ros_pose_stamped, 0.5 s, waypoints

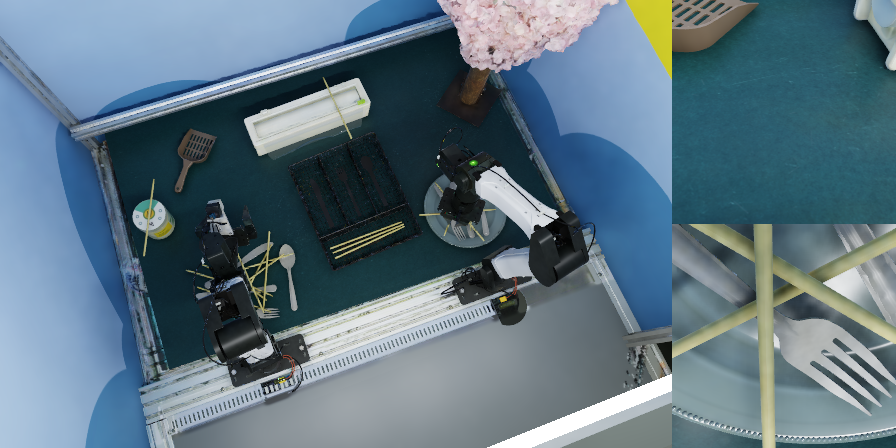R 165 -250 83, -14 9 -99, -67 -74 3, 15. L 380 291 72, 90 -20 -39, -17 -98 9, 93. Camera -124 168 1364, 28 -10 -95, -33 -94 0
right_pose: {position: {x: 0.1648, y: -0.2497, z: 0.0829}, orientation: {x: -0.929, y: 0.361, z: 0.083, w: 0.015}}
right_gripper: {position: 0.0153}
left_pose: {position: {x: 0.3797, y: 0.2913, z: 0.0723}, orientation: {x: 0.833, y: -0.048, z: 0.544, w: 0.088}}
left_gripper: {position: 0.0930}

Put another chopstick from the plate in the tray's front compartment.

right_pose: {position: {x: 0.1734, y: -0.2516, z: 0.0633}, orientation: {x: -0.929, y: 0.364, z: 0.056, w: 0.026}}
right_gripper: {position: 0.0150}
left_pose: {position: {x: 0.3798, y: 0.2912, z: 0.0726}, orientation: {x: 0.833, y: -0.048, z: 0.544, w: 0.088}}
